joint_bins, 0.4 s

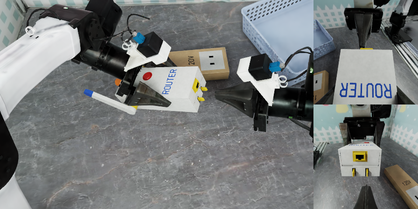R joints 19 79 37 21 -54 -18, 290 -61 203, 25 94 -22, 97 -26 0, 0. L joints -19 108 88 -63 64 82, 309 46 209, -22 -88 -43, -97 24 1, 72. Camera -1 5 713, 47 11 -88, 6 -99 -9

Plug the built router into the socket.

132 125 147 88 136 116 0 128 128 128 128 128 128 87
